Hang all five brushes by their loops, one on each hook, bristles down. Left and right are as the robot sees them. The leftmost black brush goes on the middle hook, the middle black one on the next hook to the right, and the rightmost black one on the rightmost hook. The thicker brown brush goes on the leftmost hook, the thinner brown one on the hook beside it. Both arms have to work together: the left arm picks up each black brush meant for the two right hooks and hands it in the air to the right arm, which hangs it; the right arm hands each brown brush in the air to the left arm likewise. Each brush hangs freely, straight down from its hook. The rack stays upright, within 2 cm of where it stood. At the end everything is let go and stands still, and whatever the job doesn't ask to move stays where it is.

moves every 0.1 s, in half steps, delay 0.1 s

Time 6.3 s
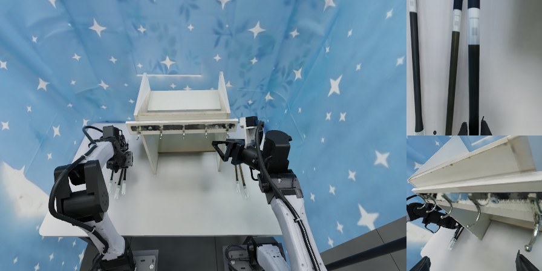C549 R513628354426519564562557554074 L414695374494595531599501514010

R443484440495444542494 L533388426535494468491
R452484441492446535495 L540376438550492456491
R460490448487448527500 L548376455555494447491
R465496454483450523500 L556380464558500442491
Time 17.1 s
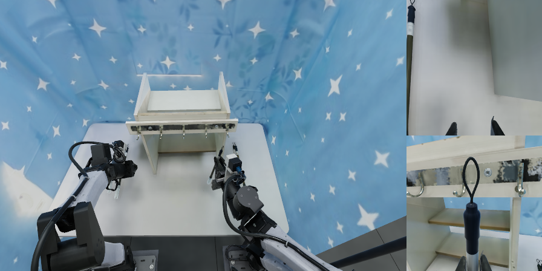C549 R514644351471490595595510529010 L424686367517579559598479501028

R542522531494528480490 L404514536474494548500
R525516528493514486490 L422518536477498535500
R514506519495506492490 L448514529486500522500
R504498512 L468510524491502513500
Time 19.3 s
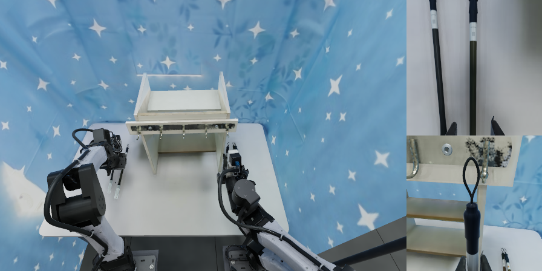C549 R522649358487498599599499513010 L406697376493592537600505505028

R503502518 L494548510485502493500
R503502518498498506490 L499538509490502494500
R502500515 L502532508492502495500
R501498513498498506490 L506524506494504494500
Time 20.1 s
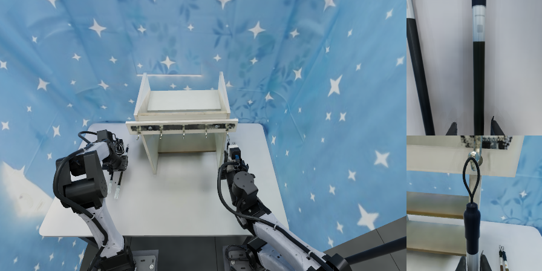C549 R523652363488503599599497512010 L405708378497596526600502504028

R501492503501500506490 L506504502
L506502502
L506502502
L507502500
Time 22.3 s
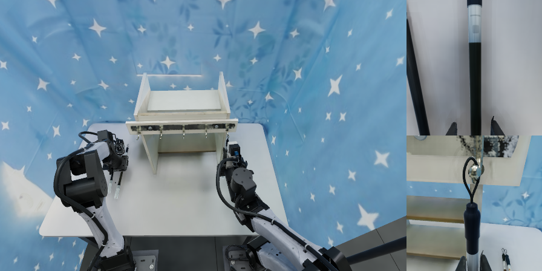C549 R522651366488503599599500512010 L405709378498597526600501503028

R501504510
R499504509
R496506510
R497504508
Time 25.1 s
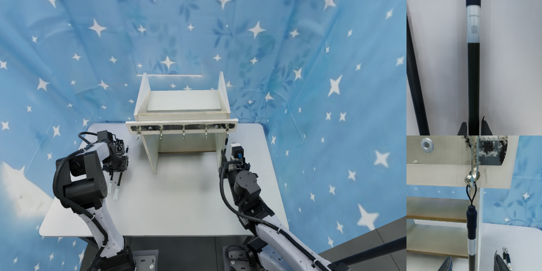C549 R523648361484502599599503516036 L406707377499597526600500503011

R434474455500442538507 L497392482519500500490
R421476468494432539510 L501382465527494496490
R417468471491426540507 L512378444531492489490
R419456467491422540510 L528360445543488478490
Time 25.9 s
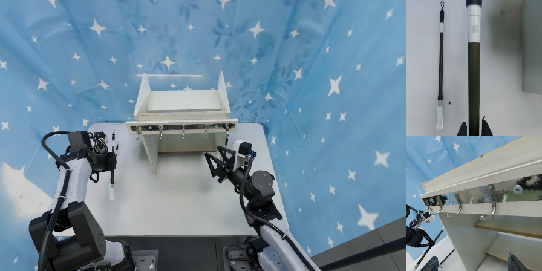C549 R507634351433484572564537568061 L411670364506580560598485510011

R457456434475412524500 L575354465564500451490
R459446426476410515500 L586360455563508450490
R461448423472410506500 L595364447558516449490
R465458425470418495500 L608378438554526449490
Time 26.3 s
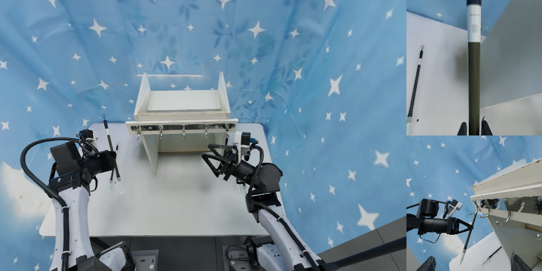C549 R502624343412476540526546585065 L420648358518550585593464502011

R471470434468428487500 L616388434551534450490
R478484448473444483500 L627414434539546449490
R487492461476456482500 L637434438531556448490
R491500473481470485500 L644460449516568453490
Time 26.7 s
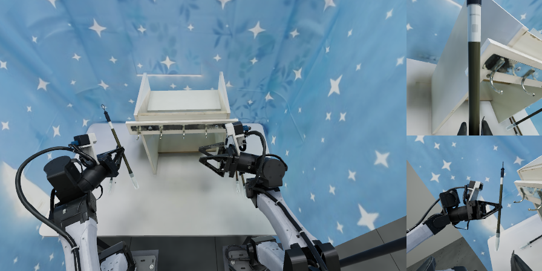C549 R497617334402482508498553585065 L437630349539514591583451472011

R494502484483480489500 L643480458505572458490
R497502493488490492500 L638492458497574467490
R499498497492496497500 L632504456493574474490
L626510448492574479490
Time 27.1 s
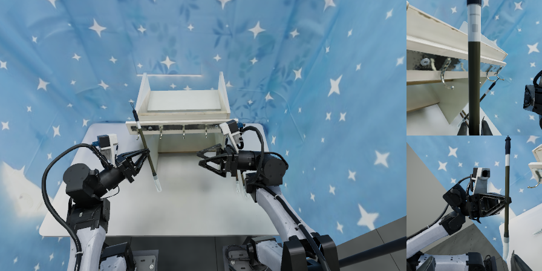C549 R497617331401489499492559581065 L460625343573494568555446436011

R499496502 L622514438492574483490
R499494502 L608518431489566488490
R499494502 L592518430488560492490
R499494502 L568514439490546494490
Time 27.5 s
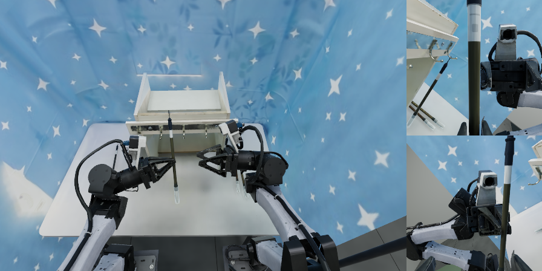C549 R497618331401489498492560579065 L480628335593487534521444420011

R499494502 L552510448493538496490
R500496500 L534508462492526497490
L524504473494518498490
L512498484496510500490
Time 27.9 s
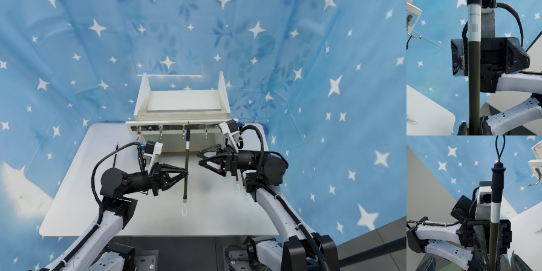C549 R497617331401489499492561579065 L488630327598486515504442419011

L506494490498506499490
L503494495
L503494495
L503494495
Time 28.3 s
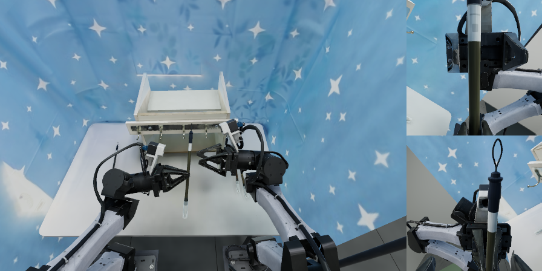C549 R497617331401488499492561579065 L489631326598486512501441419011

L502494497
L502494497
L499494497
L499494497
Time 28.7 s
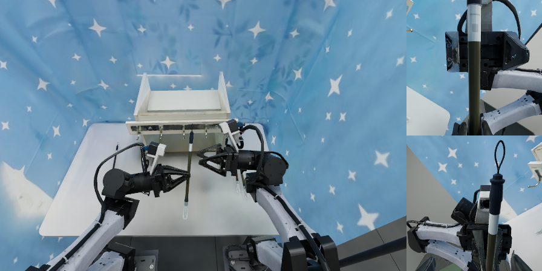C549 R497617331401488499492560579065 L489631326598486511501440420011

L498494499
L498494499
L500494500
L500494500
L500494500
L500494500
L500496500
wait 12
R489502510
R475504520
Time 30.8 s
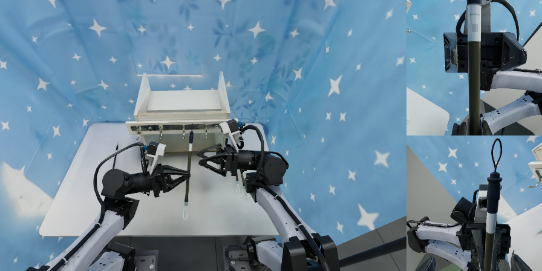C549 R497617331401488499492561579065 L489630325598486511500441419011

R468500524
R465486525514502504500
R470476521518504505500
R473476521514506504500
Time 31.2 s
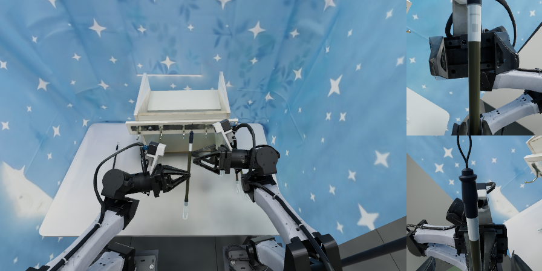C549 R492620334401489499492565575065 L489630325598486511500441419011

R479478515512504503500
R482476513512504503500
R488480511510502504500
R492484509506502502500
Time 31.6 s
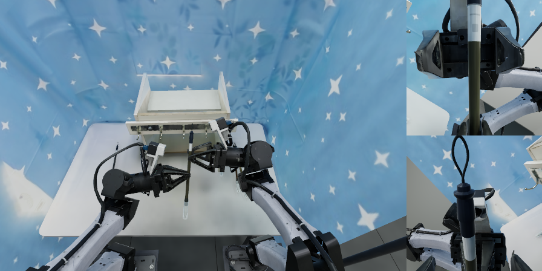C549 R489619335401488500492563577065 L489630325598486511500441419011

R495486508
R494484506
R495484504506500502500
R495484504506500502500
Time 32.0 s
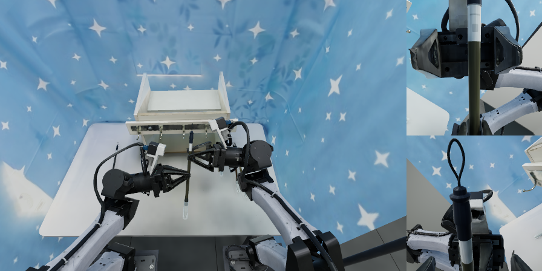C549 R489618336401488501493563578065 L489630325598486511500441419011

R495490504
R497494505
R498498503
hold
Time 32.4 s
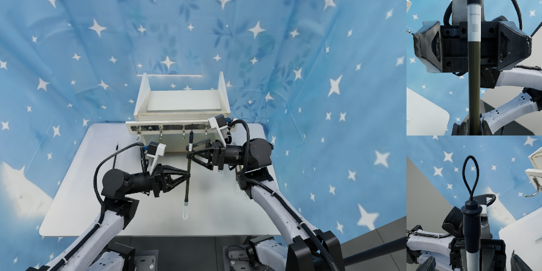C549 R488616336401487501493560579065 L489630325598486511500441419011

hold
hold
R500500500500500500460
R500500500500500500460
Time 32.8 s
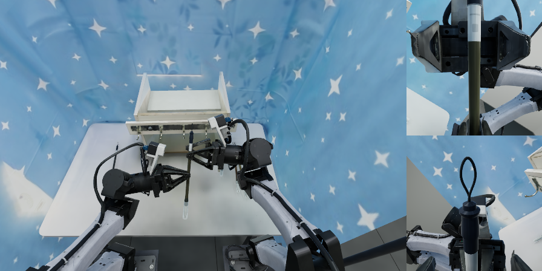C549 R488616336401487501493561579055 L489630325598486511500441419011

R500500500500500500477
R500500500500500500495
hold
hold
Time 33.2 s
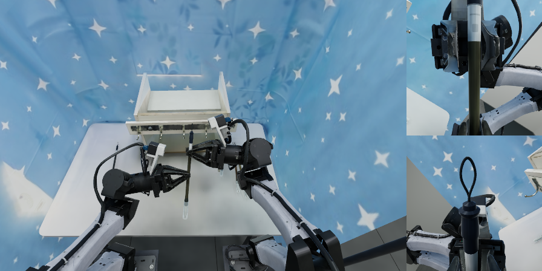C549 R488616336401487501493561579022 L489630325598486511500441419011

hold
hold
R500500500500500500487
R500500500500500500488
R500500500500500500495
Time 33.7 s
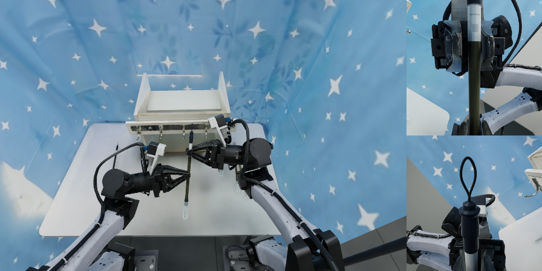C549 R488616336401487501493561579014 L489630325598486511500441419011

hold
hold
hold
R500500500498500499488
R500500500498500499488
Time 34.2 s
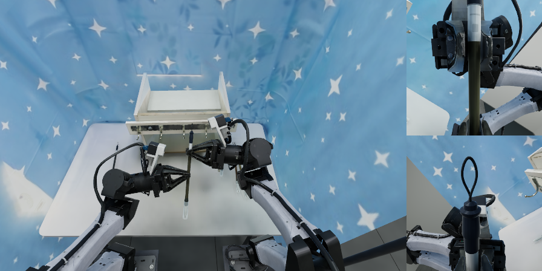C549 R488616336401487501493560579012 L489630325598486511500441420011

R500500500500500500489
R501500498500500500489
R501502498497498501489
hold
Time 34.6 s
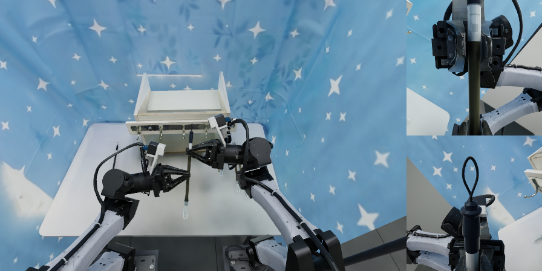C549 R488616336401488501493560580011 L489630326598485511501441420011

hold
L500502500499500502518
L500502500499500502518
R500504500 L500502500500500500513
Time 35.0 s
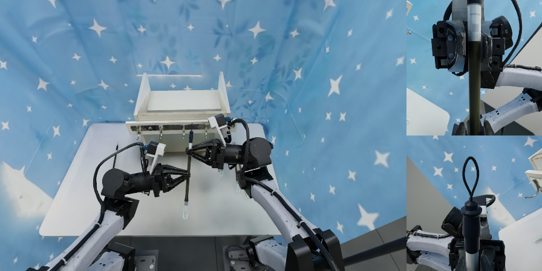C549 R488616336401487500492560579011 L489630325598486512501441420021

R500504500
R500506500
R500504500
R500506500 L491504499
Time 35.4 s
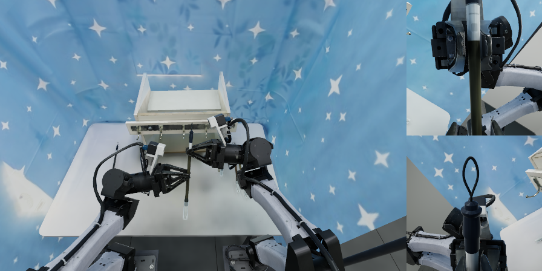C549 R488616336401487500492561578011 L489630325598485511501441419028

R500506500 L485504498
R496506507507510504490 L465514503494498501500
R490506515511520509490 L447524509491494504500
R486508526517538514490 L424548537481478507500
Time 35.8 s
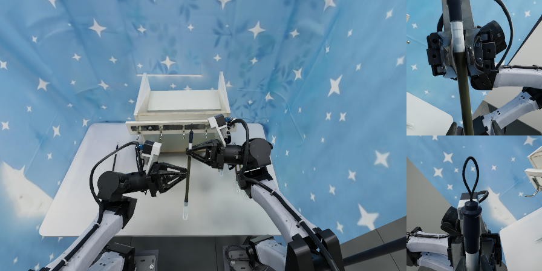C549 R488617337401487501493561579011 L486627326598483512502447415028

R487504535525554516490 L408564562473464509500
R495504542531568515490 L395568580475450510500
R502504549536578511490 L387568587479442510500
R513510551536584504490 L386560586490438515500
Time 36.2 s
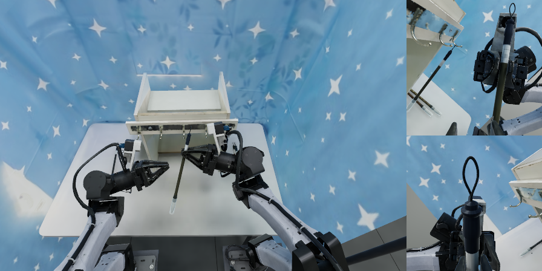C549 R484621339404480520506554584011 L470635337592491537523435428028

R522514552535588497490 L382550588498436522500
R528506546535586489490 L379540596498438532500
R529498540535584482490 L376538606497440538500
R536508537531584477490 L379550612489448547500
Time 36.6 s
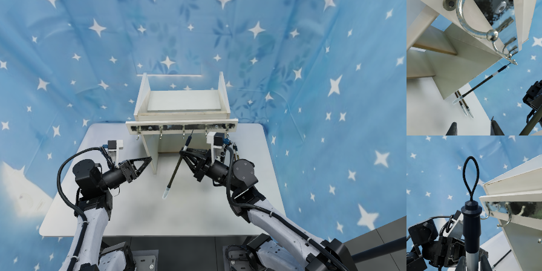C549 R483624344416477549537541583011 L452646352576506565548427452028

R543522537525584476490 L380560613479456551500
R552546541517584470490 L386574612470468559500
R558562539510584469490 L388584612465476563500
R568572534507584467490 L388592604461484568500
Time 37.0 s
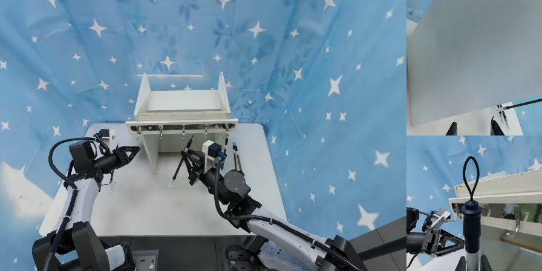C549 R486629347435480573568525568011 L436656369557536573569431480028

R576580530502584463490 L387600596458488570500
R578584533496578462490 L380600587456492572500
R580576534495570463490 L379600582454494572500
R571556538495554471490 L372598577453494574500
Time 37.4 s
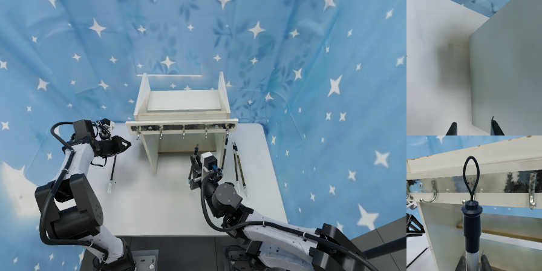C549 R494642350462488592591510540011 L419671385537570561588453501028

R557542541493538477490 L369596575452492576500
R540522535495524485490 L381594559455494566500
R528510530498514492490 L394594544458496559500
R515502517499508497490 L421586523463500543500
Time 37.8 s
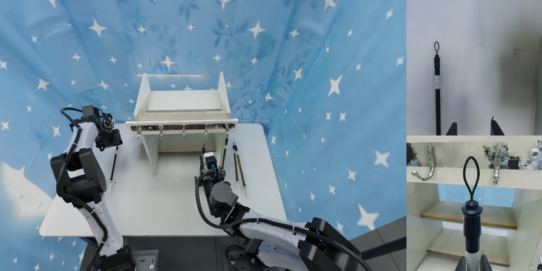C549 R501649356478494597598500522011 L402686398509591541598486511028

R508498510 L442578513469500530500
R504492505 L466558505477502518500
R505490503 L480544502484502511500
R505490503 L489528498490502505500
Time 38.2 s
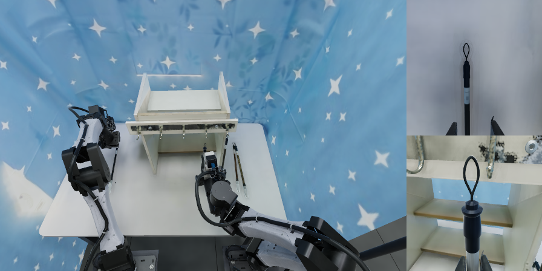C549 R502650357480496598598499520011 L394696402496596527599501511028

R505490503 L495520497493500503500
R505490503 L496518495494500501500
R503490502 L499518494494500501500
R502490501 L499520494493500500500
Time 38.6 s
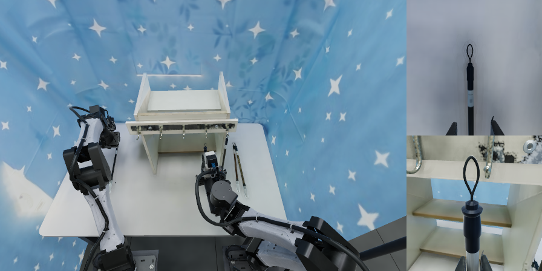C549 R502650357480496598598499520011 L393696402494596526599503511028

R500490500 L499520494493500500500
R500490500 L499518494
R499490502 L499512497
R499490502
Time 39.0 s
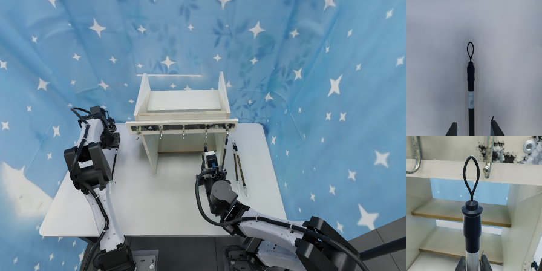C549 R503650357480495598598499520011 L393699402494597524599503511028

R500492500
hold
hold
hold
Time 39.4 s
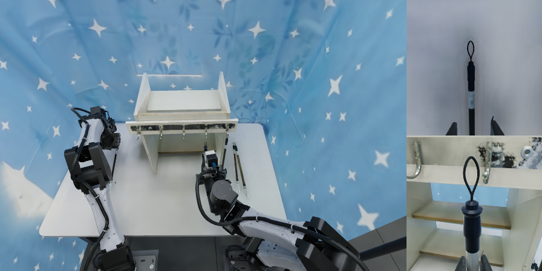C549 R503649357481495598598499519011 L393699401494597523599503511028

hold
R503502507498500499490 L498512499498500499500
R506504513 L497522498495500497500
R508506517497502498490 L493534496490500496500
R504508517 L492538495490500496500
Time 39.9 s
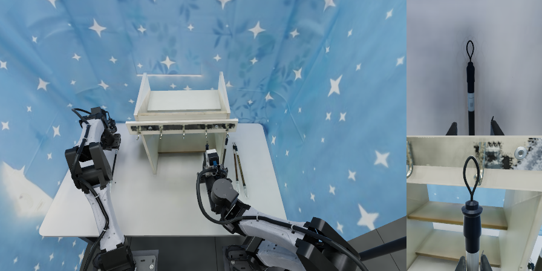C549 R504648359483495598598499517011 L393701401495598521599503510028

R501510517496500500490 L490534496493500496500
R499514516494498498490 L490528496493500496500
R496516514494498498490 L492520497495500497500
R494516513494498501490 L494516498
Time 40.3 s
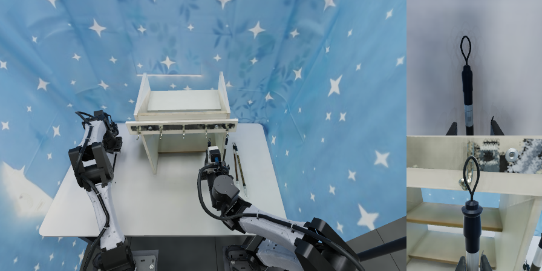C549 R506648361485496599599498515011 L393707401497599516600502509028

R491514511494498501490 L495512497497500498500
R492514509 L495510497
R493512507 L494506498
R494514506 L494504498
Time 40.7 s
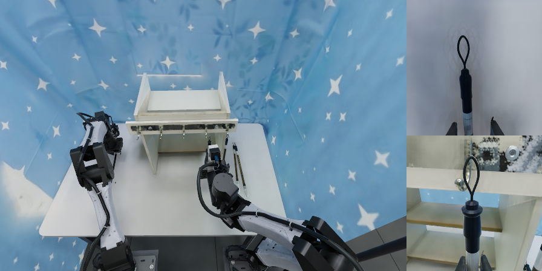C549 R506648363485496599599499515011 L393709401497599514600501508028

R492514505 L495502497
R492512502 L495502497
R492512502 L495502497
R492512502 L495502497
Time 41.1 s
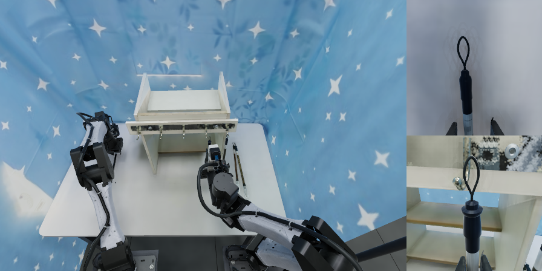C549 R506649363485497599599499515011 L393709401497599514600502508028

R493512503 L495502497
R494508501 L497502498
R497504501 L497502498
L497502498
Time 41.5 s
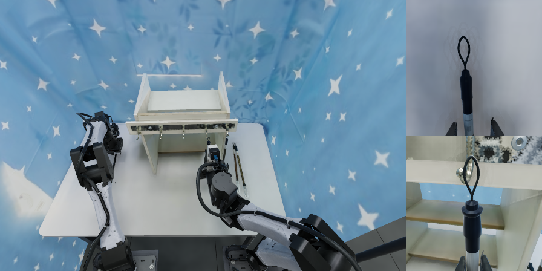C549 R506650363484498599599499516011 L393709401497599514600501508028

hold
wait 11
R499500502
R495502504
R494500506
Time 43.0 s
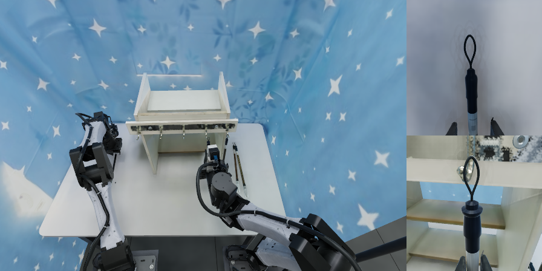C549 R505650363484499599599499516011 L392709401497599514600501509028

R494496506501500498490
R494492506
R495492504
R494494506
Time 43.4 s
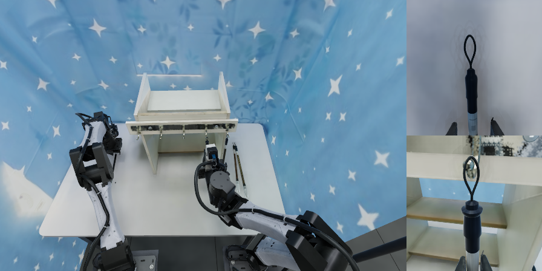C549 R504651364484500599599498516011 L392709401497599514600501509028

R494492506
R497494508
R502494508502500501490
R501498510
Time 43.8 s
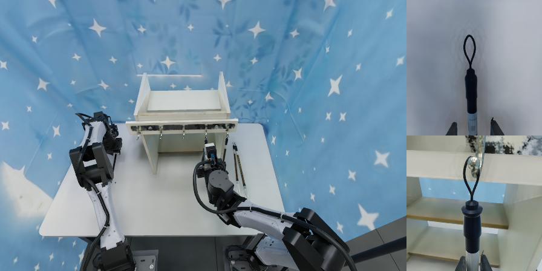C549 R504651365484500599599498516011 L392709401497599514600501509028

R498498511
R498502511
R498498511
R498496511
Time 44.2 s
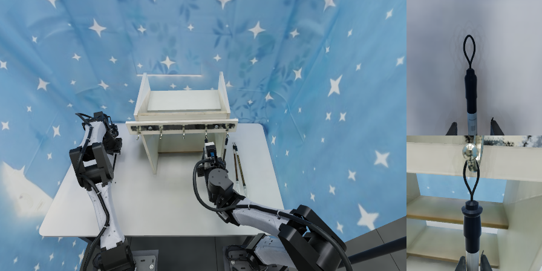C549 R504653367484501599599498516011 L392709401498599514600501509028

R498496511505500503490
R498496506
hold
hold
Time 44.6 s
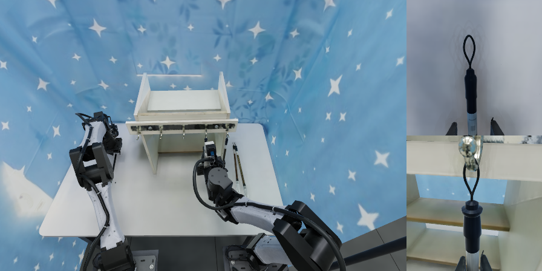C549 R503653369485499599599499515011 L392709401498599514600501509028

R500494500
R500496500
hold
hold
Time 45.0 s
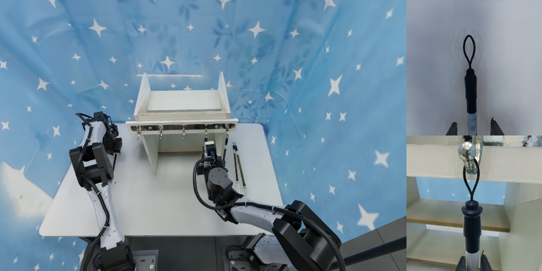C549 R503652369485498599599499515011 L392709401498599514600501509028

hold
hold
R503504499498500499514 L501500498500500500482
R503506499 L501500498500500500482
